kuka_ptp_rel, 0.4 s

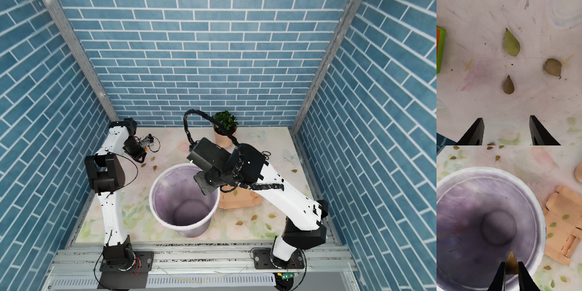R joints 64 95 125 -91 11 22, 181 -14 342, 38 34 -86, 63 -77 -3, 13. L joints 7 134 123 -76 -1 46, 462 360 69, 3 2 -100, -63 -78 -3, 47. Camera -125 -45 883, 64 -2 -77, -1 -100 2

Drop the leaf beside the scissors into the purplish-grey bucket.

R: PTP_REL {A1 3.11, A2 0.73, A3 -0.74, A4 0.17, A5 2.14, A6 4.22}
R: GRIP(50.8)
L: GRIP(48.7)
